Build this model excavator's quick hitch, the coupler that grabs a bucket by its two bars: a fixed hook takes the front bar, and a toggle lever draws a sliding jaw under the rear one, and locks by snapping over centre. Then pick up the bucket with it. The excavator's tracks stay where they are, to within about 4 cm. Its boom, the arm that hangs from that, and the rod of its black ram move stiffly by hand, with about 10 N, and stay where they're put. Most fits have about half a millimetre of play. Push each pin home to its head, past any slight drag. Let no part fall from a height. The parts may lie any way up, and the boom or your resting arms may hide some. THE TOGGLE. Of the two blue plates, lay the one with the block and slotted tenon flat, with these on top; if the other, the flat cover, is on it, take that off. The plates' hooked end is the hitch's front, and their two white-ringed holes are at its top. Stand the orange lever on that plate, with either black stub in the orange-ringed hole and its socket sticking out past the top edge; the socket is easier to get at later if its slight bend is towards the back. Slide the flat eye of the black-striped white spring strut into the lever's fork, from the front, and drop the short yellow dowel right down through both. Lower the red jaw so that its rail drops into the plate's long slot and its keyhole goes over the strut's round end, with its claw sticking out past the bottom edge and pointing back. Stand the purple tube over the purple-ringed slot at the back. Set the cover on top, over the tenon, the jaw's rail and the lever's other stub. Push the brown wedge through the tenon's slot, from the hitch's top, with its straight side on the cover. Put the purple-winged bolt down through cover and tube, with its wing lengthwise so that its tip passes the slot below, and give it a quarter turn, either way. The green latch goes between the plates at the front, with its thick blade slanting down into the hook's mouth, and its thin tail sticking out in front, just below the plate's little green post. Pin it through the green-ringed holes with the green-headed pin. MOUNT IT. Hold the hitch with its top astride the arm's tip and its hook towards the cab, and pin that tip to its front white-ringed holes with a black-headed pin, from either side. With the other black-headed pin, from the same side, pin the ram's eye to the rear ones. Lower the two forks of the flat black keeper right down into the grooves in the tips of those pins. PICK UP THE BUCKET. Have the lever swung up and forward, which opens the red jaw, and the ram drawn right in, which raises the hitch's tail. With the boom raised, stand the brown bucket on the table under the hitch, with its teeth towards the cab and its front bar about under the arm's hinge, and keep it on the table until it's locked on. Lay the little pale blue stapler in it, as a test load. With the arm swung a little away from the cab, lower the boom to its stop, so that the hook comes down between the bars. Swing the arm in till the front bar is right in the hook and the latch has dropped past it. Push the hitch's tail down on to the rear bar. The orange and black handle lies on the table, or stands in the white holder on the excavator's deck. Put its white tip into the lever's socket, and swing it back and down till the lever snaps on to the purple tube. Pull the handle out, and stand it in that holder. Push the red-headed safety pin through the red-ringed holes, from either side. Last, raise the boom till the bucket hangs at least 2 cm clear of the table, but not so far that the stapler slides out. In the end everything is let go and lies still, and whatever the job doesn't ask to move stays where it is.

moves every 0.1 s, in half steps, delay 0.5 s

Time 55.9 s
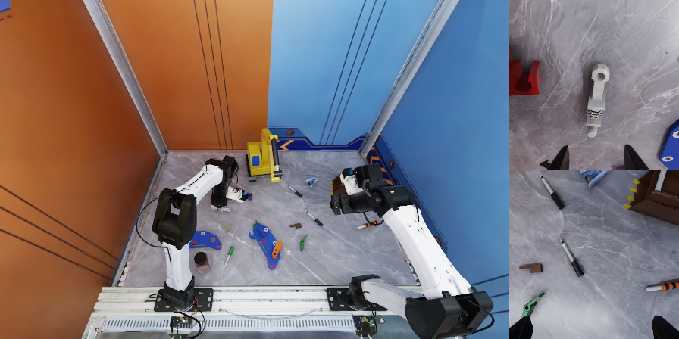C551 R583669346494588547599499514091 L463705367484598505497505400044

L498500495495504502500
L499500493495502502500
L499500493495502502500
L499500493
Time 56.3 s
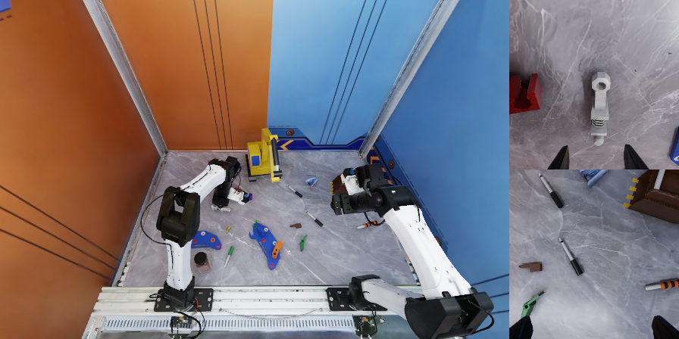C551 R583669346494588547599499514091 L464707367482598505489503401044

L498500495
L500500496
hold
hold
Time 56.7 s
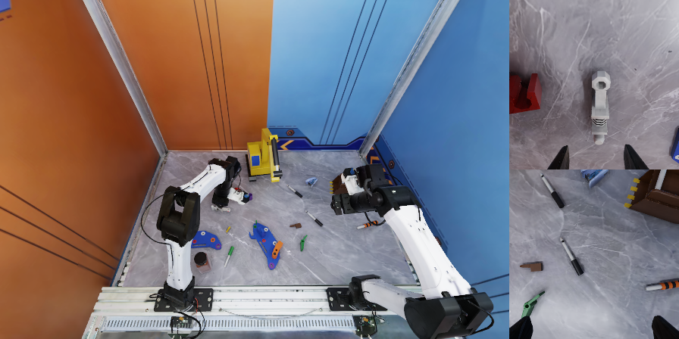C551 R583669346493588547599499515091 L464706368482598504488502401044

hold
hold
L500510509503500499500
L503520517505500498500
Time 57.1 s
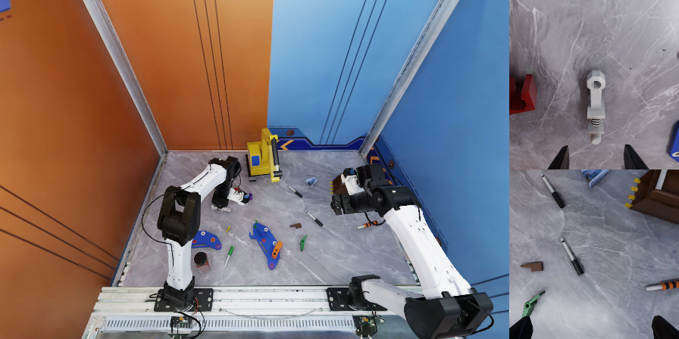C551 R583669346493588547599500515091 L464706367481598502488500401044

L499540515
L494556508501500498500
L489560499
L487558498
L487546498500500500500
L487536496499498502500
L487526496
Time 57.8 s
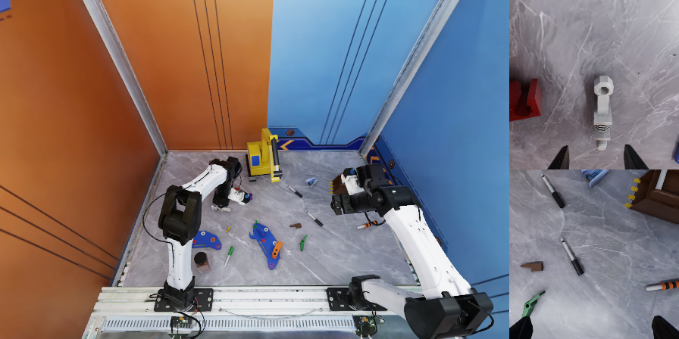C551 R583669346493588547599500515091 L464709368482598504487502401044

L488520497
L488514497
L489514495
L487512494
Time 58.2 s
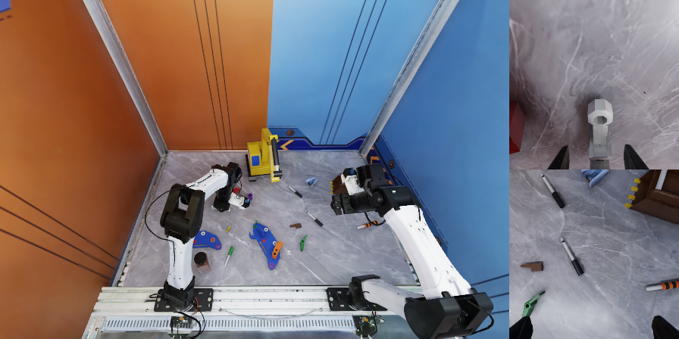C551 R583669346493588547599500515091 L464716367481598503486500401044

L487512494
L489510495
L495506497
hold
